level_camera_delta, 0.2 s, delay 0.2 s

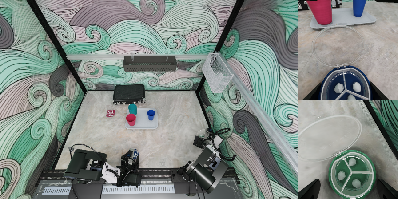R 397 877 339, 19 79 58, 94 3 -34, 92. L -104 886 247, 21 42 89, 97 0 -23, 73. Camera 898, 1 77 64, 100 -1 0

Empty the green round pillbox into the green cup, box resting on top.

R509507513503501496501 L498482500498499501489
